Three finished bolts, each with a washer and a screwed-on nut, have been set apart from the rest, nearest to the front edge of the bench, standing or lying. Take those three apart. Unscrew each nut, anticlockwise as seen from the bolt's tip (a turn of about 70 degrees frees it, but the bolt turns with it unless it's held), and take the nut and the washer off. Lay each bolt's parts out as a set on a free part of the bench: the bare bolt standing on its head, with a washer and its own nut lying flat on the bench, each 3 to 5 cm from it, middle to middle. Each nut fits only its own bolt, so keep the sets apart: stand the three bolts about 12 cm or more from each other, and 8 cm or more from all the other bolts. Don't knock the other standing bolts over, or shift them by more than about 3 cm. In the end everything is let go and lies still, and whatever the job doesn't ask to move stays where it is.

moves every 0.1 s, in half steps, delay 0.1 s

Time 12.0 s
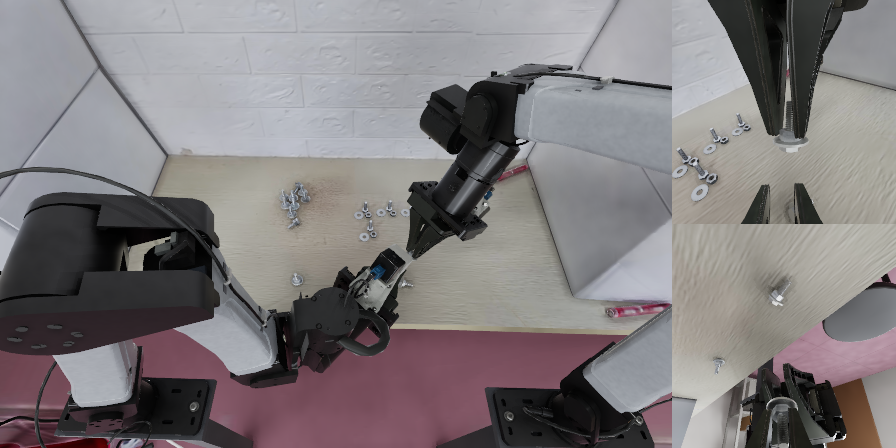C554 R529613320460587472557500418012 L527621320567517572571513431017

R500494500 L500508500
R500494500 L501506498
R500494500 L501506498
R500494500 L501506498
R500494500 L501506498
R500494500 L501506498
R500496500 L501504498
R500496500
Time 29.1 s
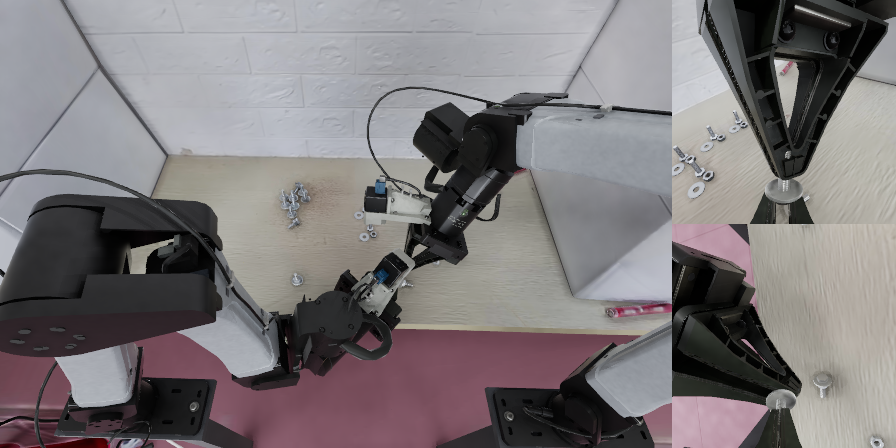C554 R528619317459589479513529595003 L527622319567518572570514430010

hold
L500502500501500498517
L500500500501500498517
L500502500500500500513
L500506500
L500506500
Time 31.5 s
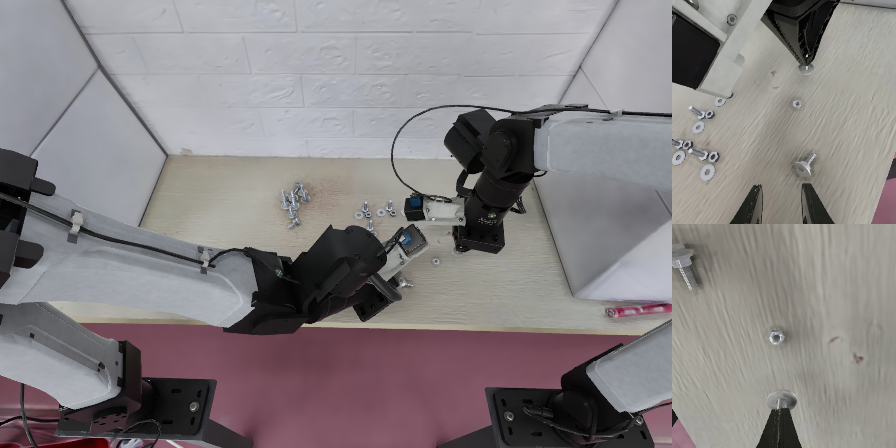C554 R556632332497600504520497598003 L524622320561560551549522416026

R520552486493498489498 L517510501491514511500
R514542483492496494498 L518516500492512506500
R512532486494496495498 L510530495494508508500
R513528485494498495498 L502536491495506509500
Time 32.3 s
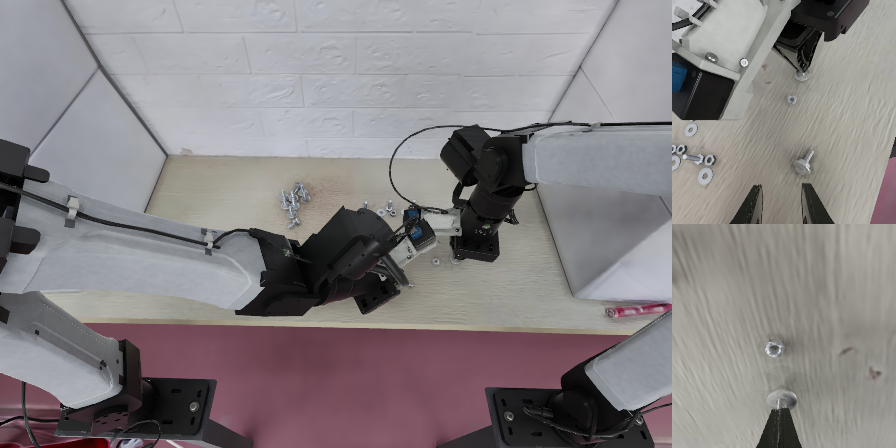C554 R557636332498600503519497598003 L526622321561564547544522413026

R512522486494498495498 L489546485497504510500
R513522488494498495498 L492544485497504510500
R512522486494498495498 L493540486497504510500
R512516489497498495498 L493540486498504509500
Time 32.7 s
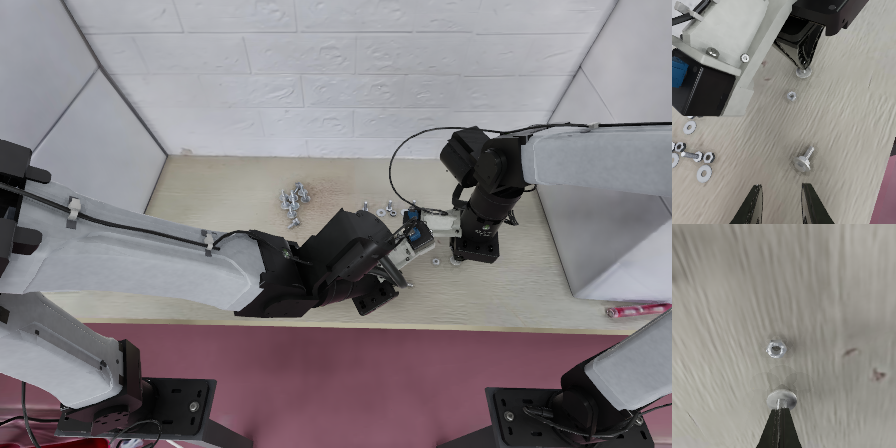C554 R557637332499600502519498598003 L525623321560564547544522413026

R509512492 L493538486498504509500
R509512492 L493540486497504510500
R509510492 L493540486497504510500
R509510492 L493538486497504510500
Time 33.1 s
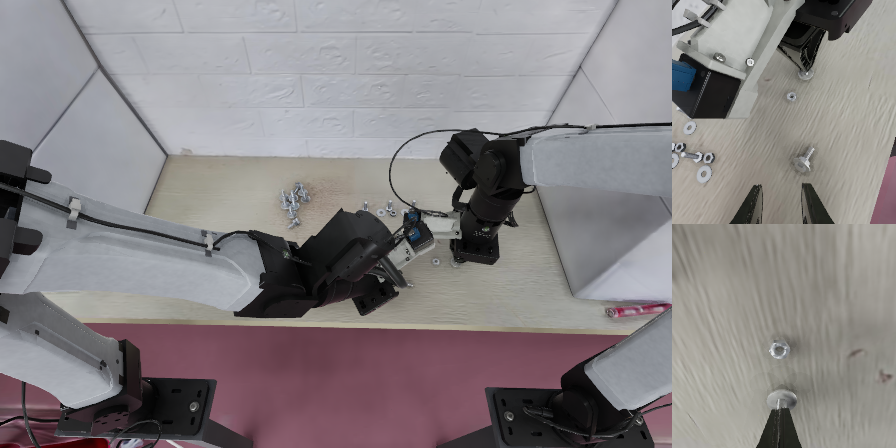C554 R557638331499600501519499598003 L525623321561564547544522413026

R511510493 L493540486497504510500
R510510495 L493538486497504510500
R508510494 L493538486497504510500
R508510494 L493540486497504510500
R511510493 L493538486497504510500
R511510493 L493540486497504510500
R508510494 L493538486497504510500
R500500500500500500498 L500500500500500500500
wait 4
R505498504
R508496506503502497498
R510500506
R515504505
R519508503
R520512498500500494498
R518512494498498493528
R515510495500498494528
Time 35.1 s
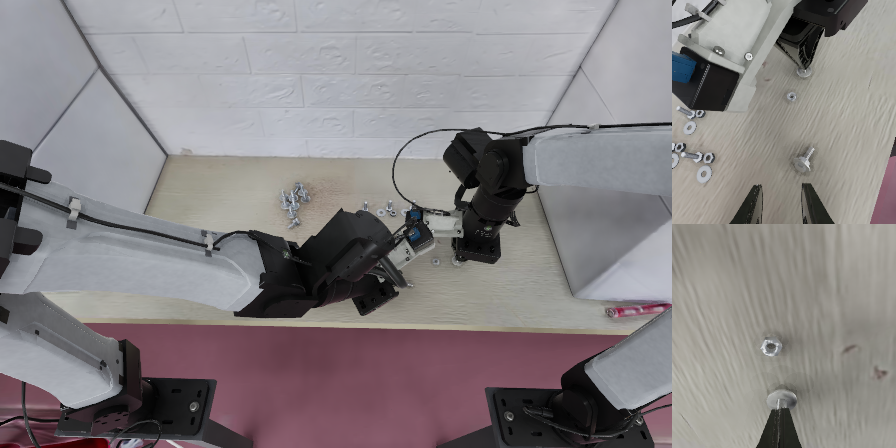C554 R558638332498600502520498598008 L525623321561564547544522413026

R514510493500498494517
R514510493500498494500
R514508493500500494500
R514508496500500494500
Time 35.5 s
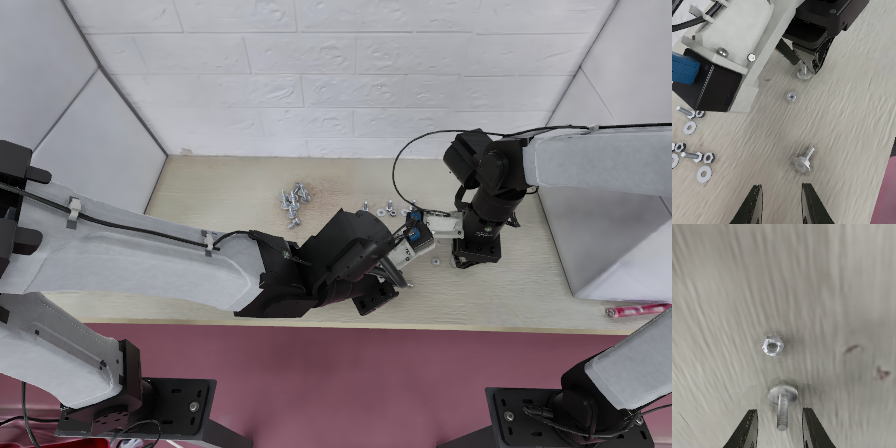C554 R558638332498600502520498598029 L525623321561564547544522413026

R503504497500498497500
R491502498502498501500
R484500500502498504500
R483500501500498506500
R480498499500496506500
R487504500500498503500
R494508500
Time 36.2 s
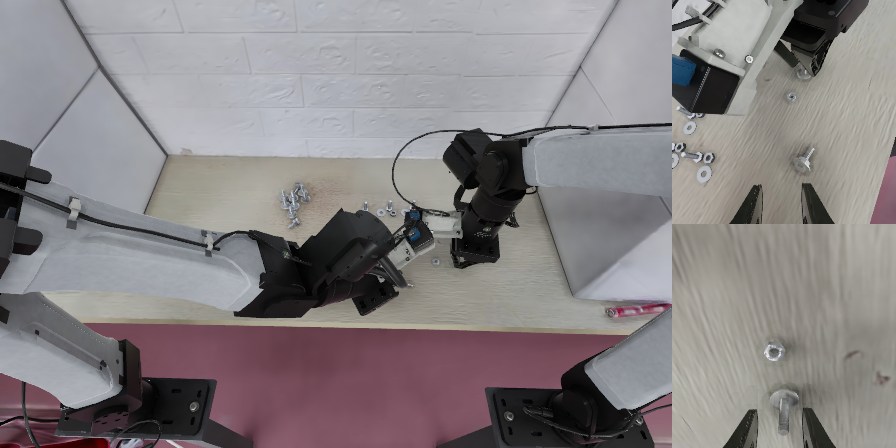C554 R557638332497600502519498598029 L525623321561564547544522413026

R501512498500502500500
R504514495
R506514492
R505514488
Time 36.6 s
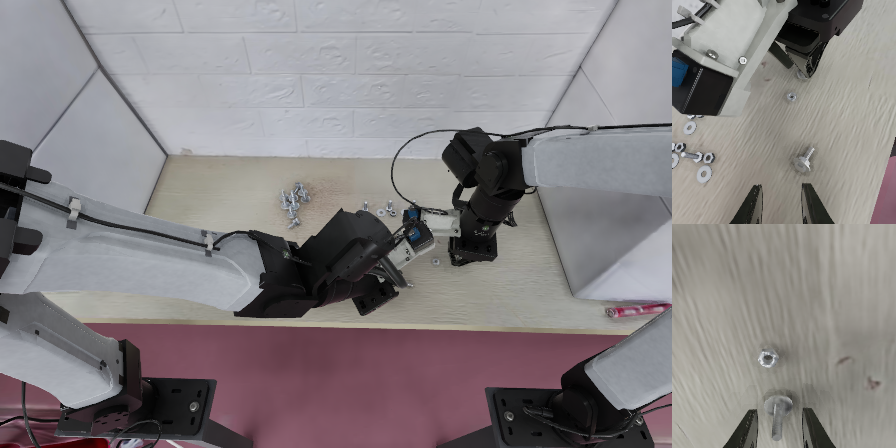C554 R556638333495600504519497598029 L525623321561564547544522413026

R505514488
R503514490
R503512490
R503512490
R503512490
R503512490
R503512490
R502510491
R502508494
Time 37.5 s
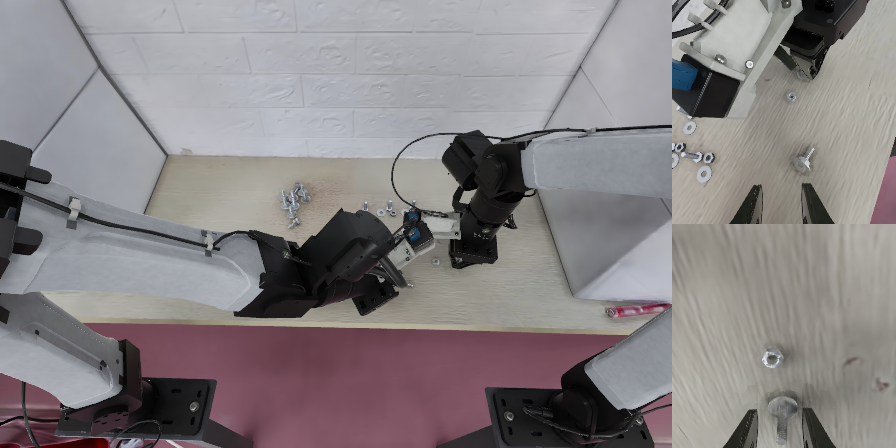C554 R557639332496600503519498598029 L525623321561564547544522413026

R501504498
hold
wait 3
R499506502
R500512503497502503500
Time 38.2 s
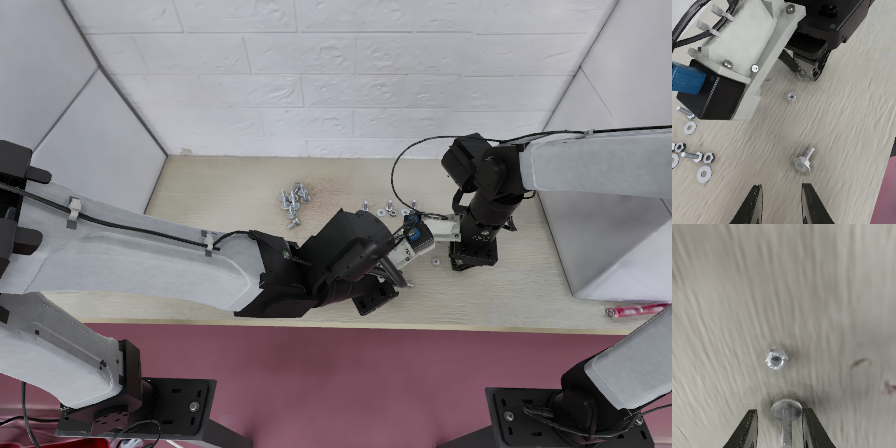C554 R557640332496600502519498598029 L525623321561564547544522413026

R500510500
R503506497
R500496503502502501500
R498490506503500503500
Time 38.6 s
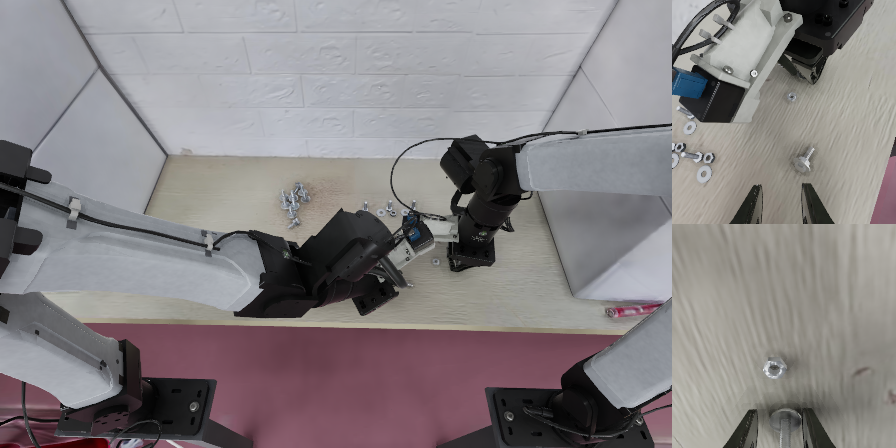C554 R557641332495600501520499598029 L525623321561564547544522413026

R499490507
R499490507
R499490507
R499490507
R499490507
R499490507
R499490507
R499490507
R499490507
R498490506
R498492506
R498492506
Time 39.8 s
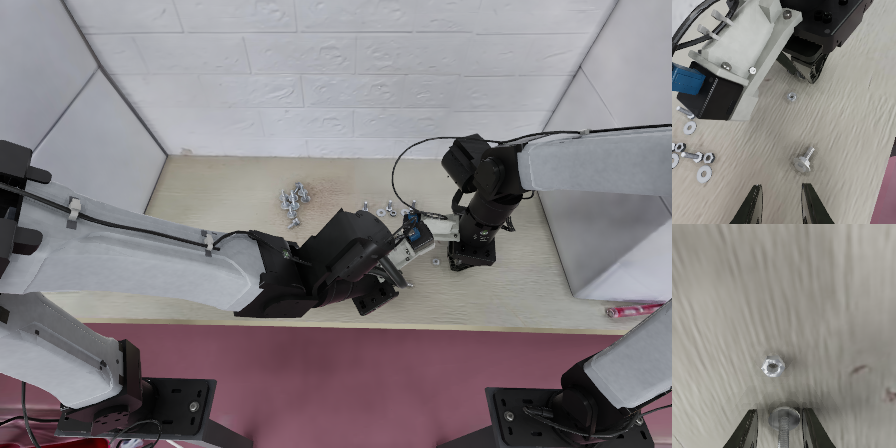C554 R557641332495600502520499598029 L525623321561564547544522413026

R498494506
R498494506
R498494506
R498496506
R496496505
R497496503
R499496502
R499496502
R497496503
R497496503
R497498503
R497498503
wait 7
R503502497500502503500
R504504495
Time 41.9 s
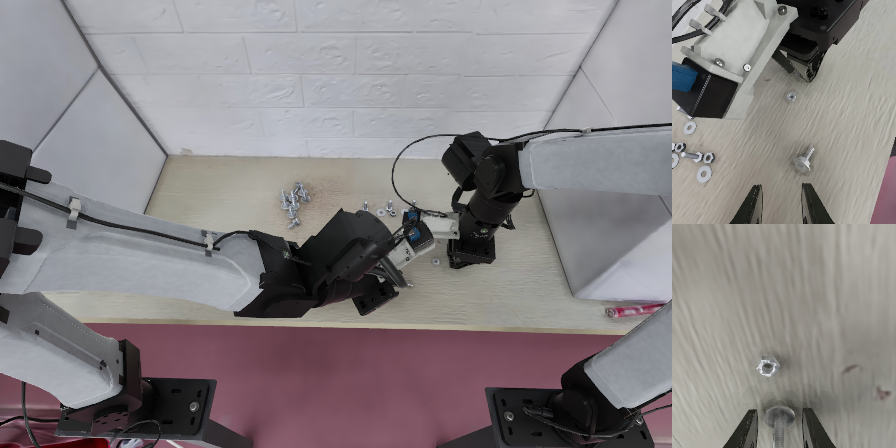C554 R556640333494600503520498598029 L525623321561564547544522413026

R505504494
R505506494
R504506495
R503502497
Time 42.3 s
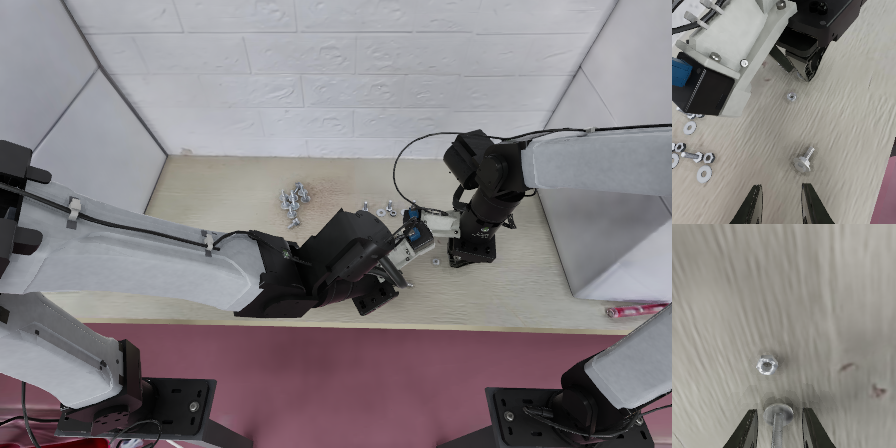C554 R556640333493600503521498598029 L525623321561564547544522413026

R503502497
R503502497
R503502497
R503502497
R501502498
R501502498
R501502498
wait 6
R501502498
hold
hold
R501504498
R501504498
R503502497
R503504497
R501504498
R501504496
R500502497
R500502497
R500504497
R501502498
R501502496
R500504497
R504504498
R510502498503502500500
R510506495
R508510491501500498500
R507516485
R509518484
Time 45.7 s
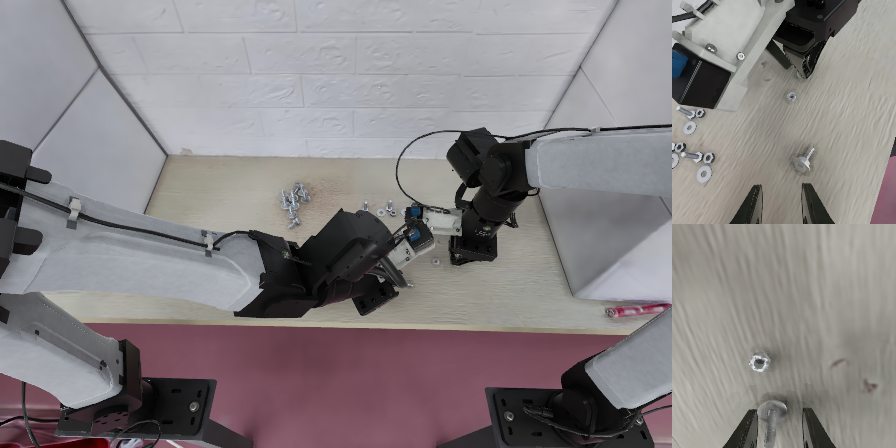C554 R557639334492600505522497598029 L525623321561564547544522413026

R507516485
R509514487
R508512488
R508512488
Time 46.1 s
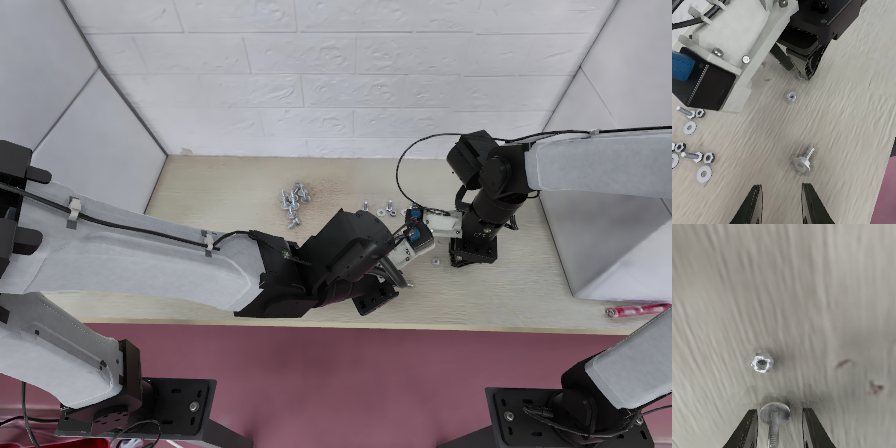C554 R557640334492600505522497598029 L525623321561564547544522413026

R508512488
R508512488
R508512488
R508512488
R505508491
R504504495
hold
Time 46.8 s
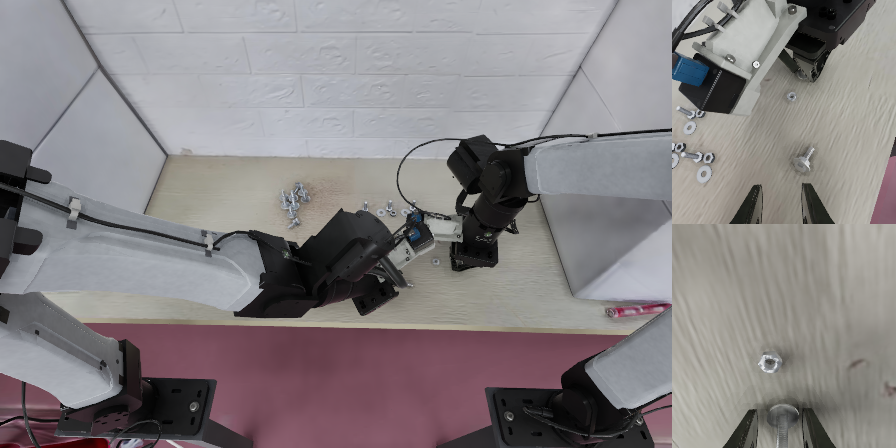C554 R557641332493600504522498598029 L525623321561564547544522413026

hold
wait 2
R503500500498498499470
R502500501498498499470
R502500501500498500483
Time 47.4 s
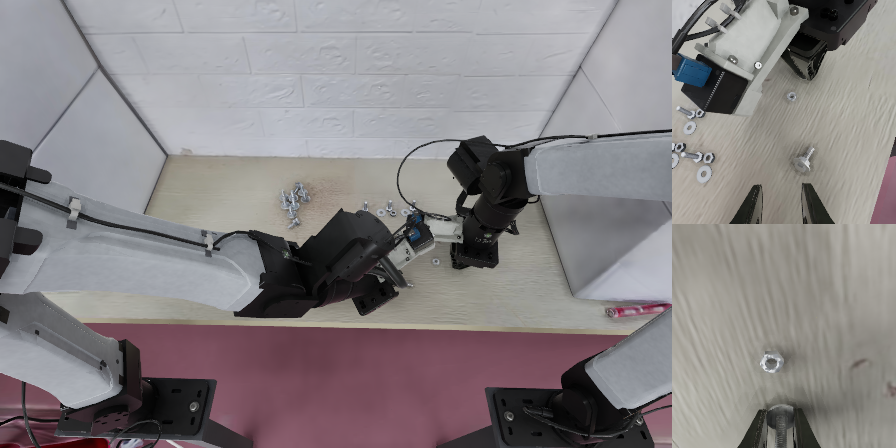C554 R557642332493600504521498598018 L525623321561564547544522413026

R502500501500500500483
R502500501500500500483
R500480500504500501490
R500462500510502503490
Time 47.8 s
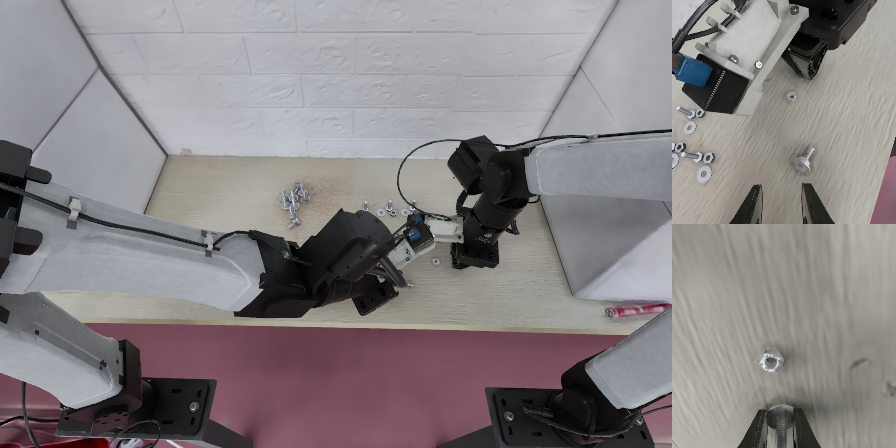C554 R558641332493600504521498598018 L525623321561564547544522413026

R500458500510502503490
R501468498506502502490
R502478494503502500490
R501478496504502501490
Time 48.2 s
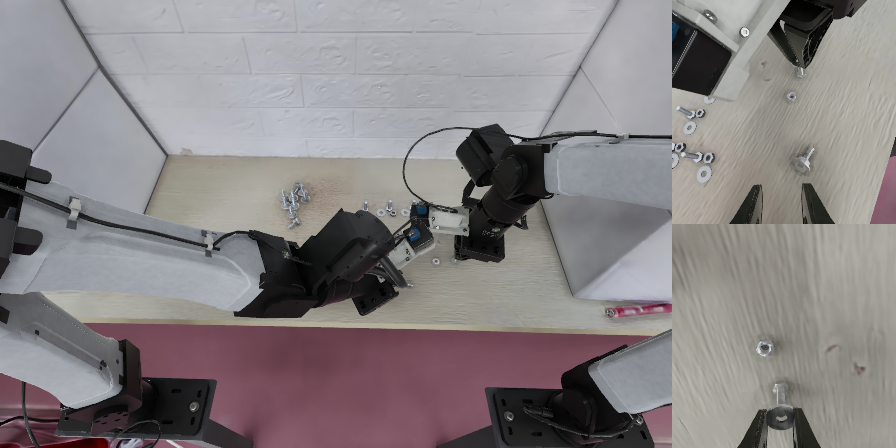C554 R557635333490599511521491597018 L525623321561564547544522413026

R501472496506502502490
R501472496506500502490
R503482503497502500490
R504488511490502497490
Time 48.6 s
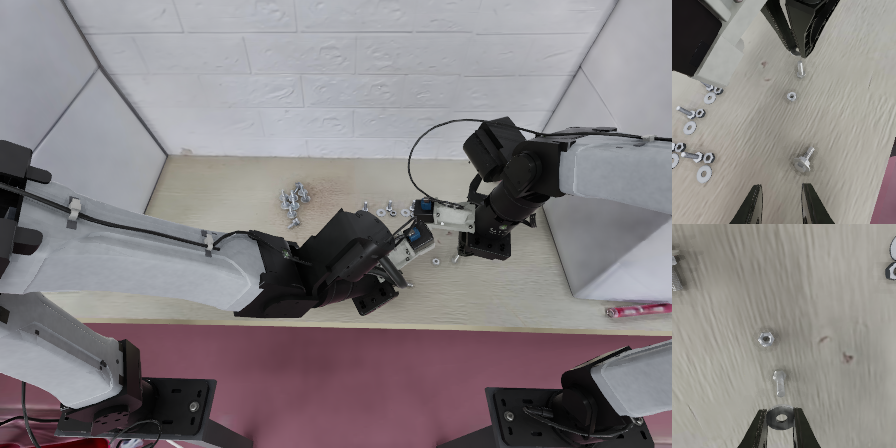C554 R557631333489598515522488597018 L525623321561564547544522413026

R524500500485502495490
R536508491487500494490
R533510486488500495490
R527524487490498497490
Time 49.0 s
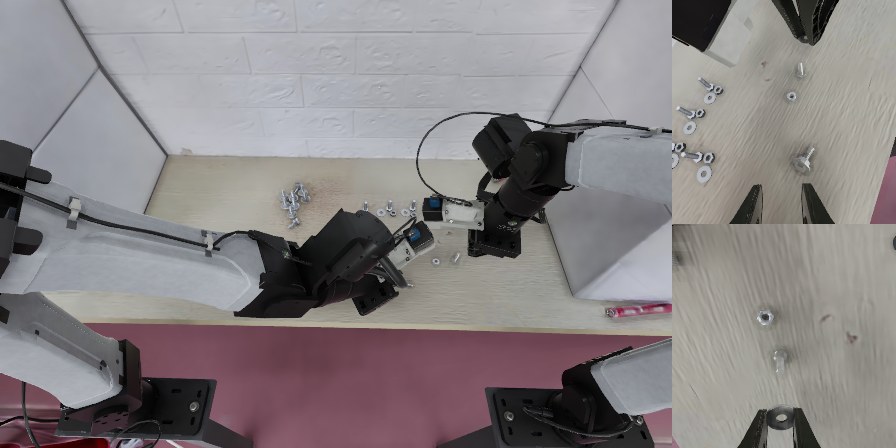C554 R562631332491599510524493597018 L525623321561564547544522413026

R524534487491496498490
R524538484490496497490
R515536492493496499490
R509536492493498499490
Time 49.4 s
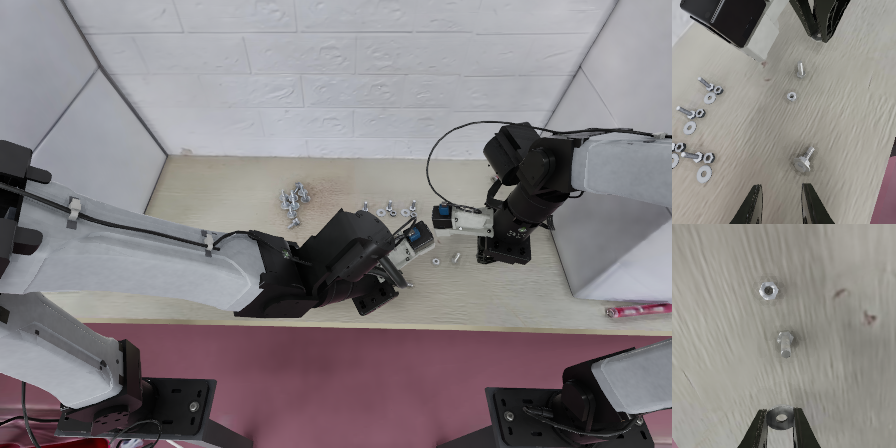C554 R566634330492599508523494597018 L525623321561564547544522413026

R505536491491498498490
R503534490490498499490
R504532493493498499490
R504526493493500499490
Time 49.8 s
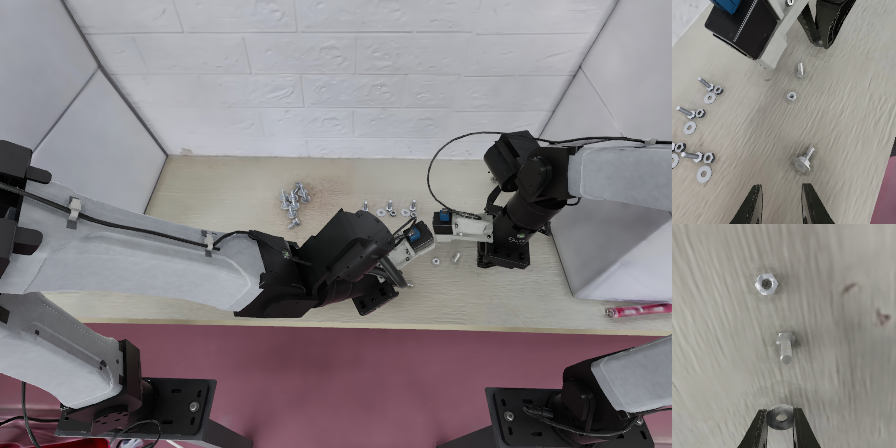C554 R567637330493599507523494597018 L525623321561564547544522413026

R501526490493498499490
R499526492493498499490
R499524492492498501490
R499520492490500499490
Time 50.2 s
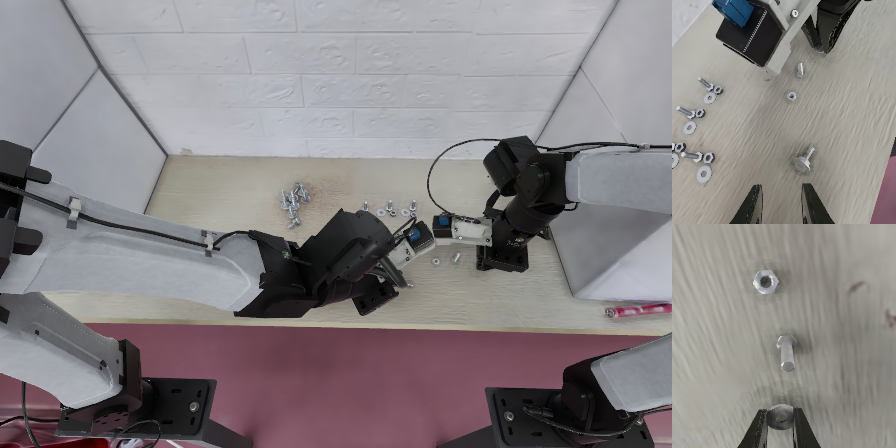C554 R567639330493599508522494597018 L525623321561564547544522413026

R499516492493500499490
R498514493493500499490
R498512493493500499490
R498512493494500500490
R498512493494500500490
R498512493493500499490
R497510495494500500490
R498510496494500500490
R498510496494500500490
R497510495494500500490
R497510495494500500490
R497510495494500500490
R498510496494500500490
R497514495493500502490 L505496507494506510500
R494516495493500502490 L511490515486514522500
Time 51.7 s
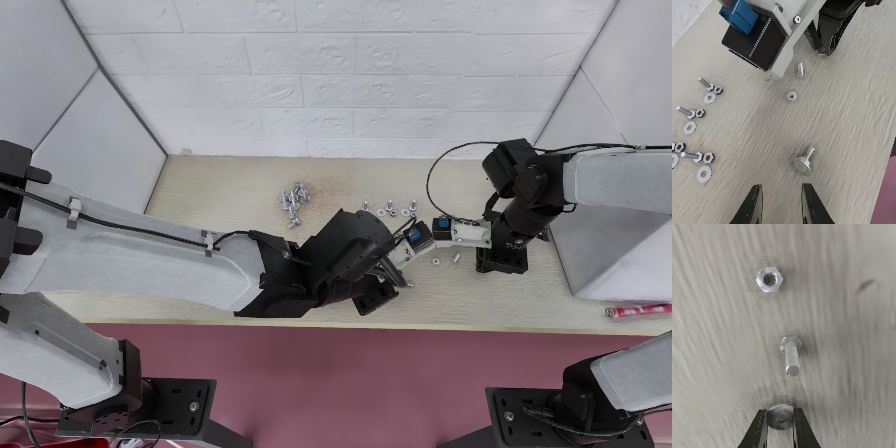C554 R567640330493600506522495597018 L525624320559566547544522413026

R494518495493500502490 L521484518484518525500
R495518493 L527476521483522523500
R498516493494500500514 L522488511484524525500
R498514493494500500511 L518496510482524527500
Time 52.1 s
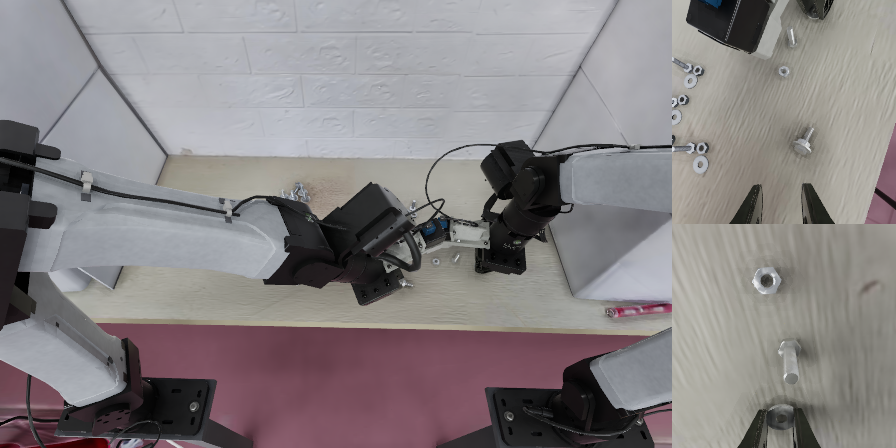C554 R567642330493600506522496597018 L524626321547581535533521408026

R496484505502500501508 L519496511484524525500
R492456512506500502500 L520494514483522523500
R492448519507500504500 L519492511488518514500
R491426526512500505500 L518494513489518517500
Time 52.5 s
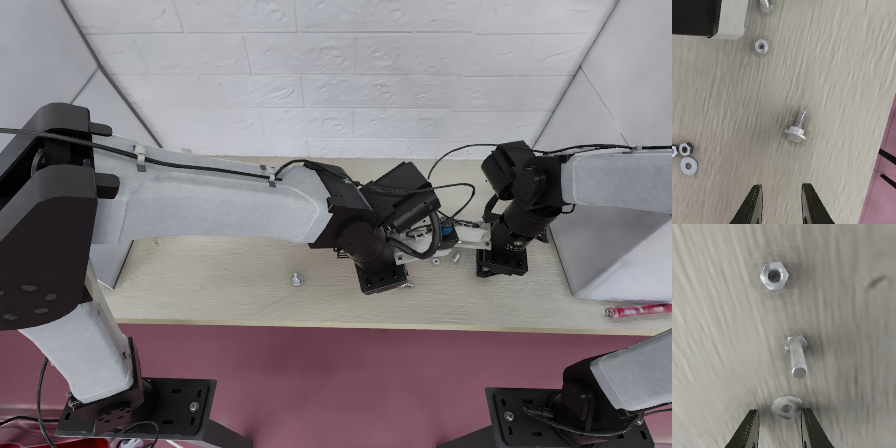C554 R568640329493600506522496597028 L524628322532592521519516403026

R492416522510500503500 L512498510485520524500
R498434514499512504500 L515502516482520527500
R504456517490524505500 L514504517482522527500
R514476515485538505500 L513504522484522528500
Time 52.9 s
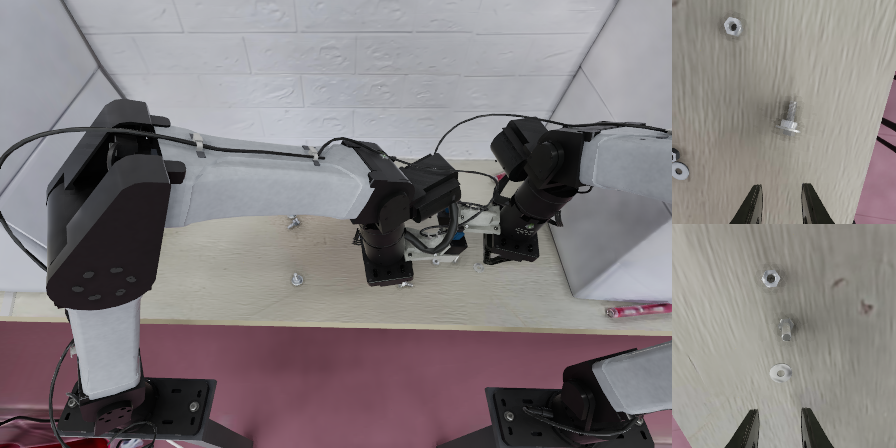C554 R568630330493600506524496597028 L524630322514599509507508401026

R517484514482546506500 L510504525485522530500
R517486514482550506500 L512498523491514516500
R515486516482552506500 L513492524499506502500
R517486514482554506500 L506498508501504498500
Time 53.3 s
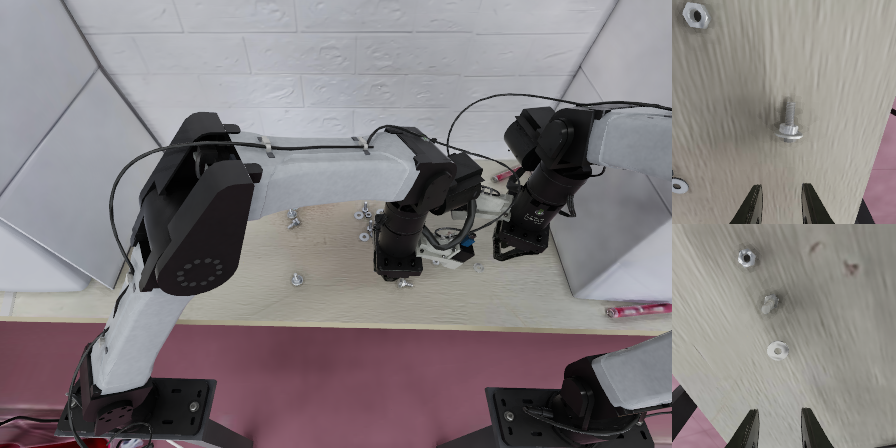C554 R572628330493600497543506590028 L524633323498600500497500400026

R517486514482556506500 L500508494499504502500
R517486514482556506500 L498510493
R515486516482556506500 L494510498
R517488514482554503500 L494510498
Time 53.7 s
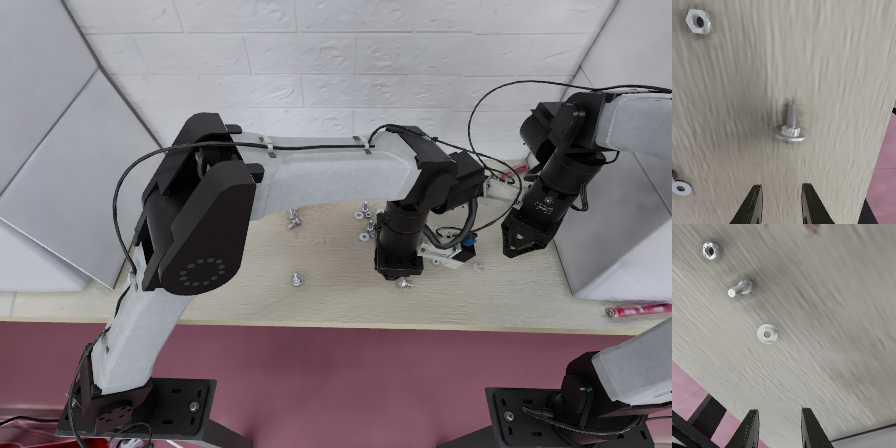C554 R576627329490599489565515574028 L525632323498600500496500400026

R517488514482552503500 L494510498
R510490513487538502500 L494510498
R501490517495524503500 L494508498
R494488516499514502500 L497506497
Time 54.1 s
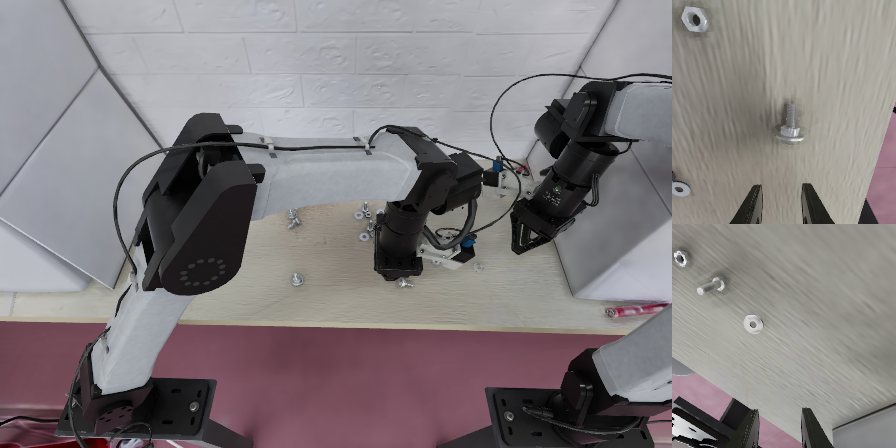C554 R579626330487598483580520556028 L524633323497600500496500400026

R495494512497510503500
R496502505496506502500
R494506500495506503500
R495512496493504502500
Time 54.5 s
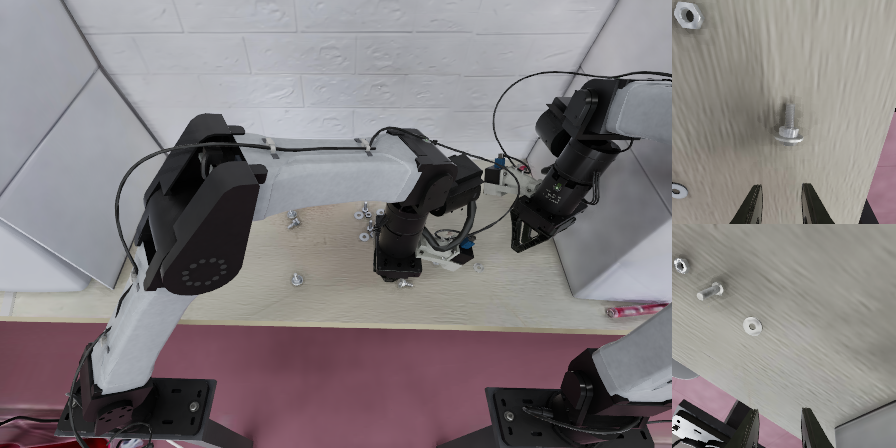C554 R579625330487598484581520554028 L524634323497600500496500400026

R495514493493504502500
R497514492493504502500
R497512492492504503500
R495508496493504502500
R495508496493504502500
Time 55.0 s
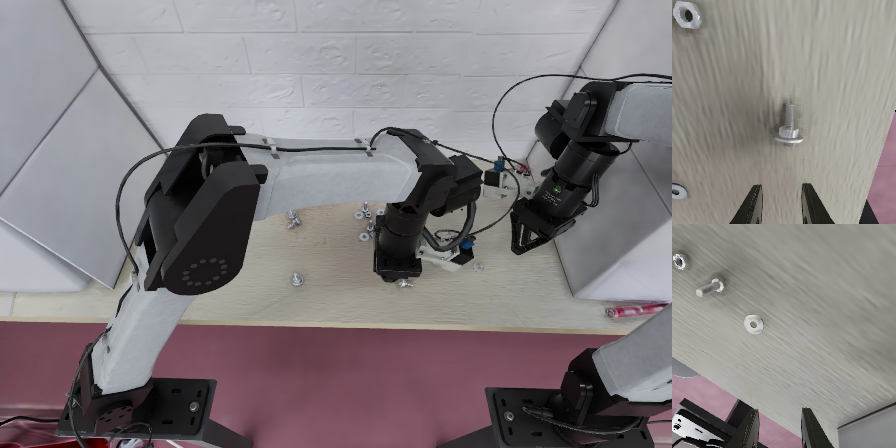C554 R579626329487598482581521554028 L524634323497600500496500400026

R495508496495504503500
R497508497495504503500
R495508496493504502500
R495508496493504502500
R495508496495504503500
R494508498495504503500
R495508496493504502500
R495508496493504502500
R495508496493504502500
R498504499496502502500 L508510494500506497500
R498502499497502500500 L515518489498512496500
R502500501500500500500 L514524483495514496500
R502498501 L510526479494514498500
L506524484496510499500
